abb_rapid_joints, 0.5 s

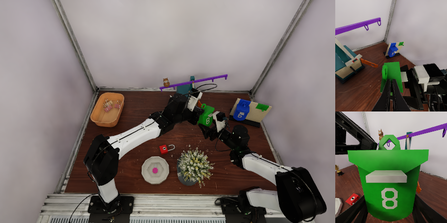R joints 16 73 24 41 -23 -1, 345 -142 190, 78 61 -14, 61 -79 -3, 70. L joints -45 99 82 -3 11 -13, 348 -103 275, 50 -79 -35, -75 -59 28, 4. Camera -147 63 894, 62 -1 -79, 0 -100 2
T_ROB_R: MoveAbsJ [15.5,72.7,24.1,40.6,-23.0,-1.0], vmax, fine, tool0;
T_ROB_R: g_MoveTo 69.8;
T_ROB_L: MoveAbsJ [-45.4,99.0,81.9,-3.1,11.5,-12.7], vmax, fine, tool0;
T_ROB_L: g_MoveTo 4.1;

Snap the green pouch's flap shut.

T_ROB_R: MoveAbsJ [15.6,72.9,24.4,42.2,-23.0,-1.0], vmax, fine, tool0;
T_ROB_R: g_MoveTo 59.4;
T_ROB_L: MoveAbsJ [-46.7,99.5,81.0,-3.1,10.8,-13.0], vmax, fine, tool0;
T_ROB_L: g_MoveTo 3.2;
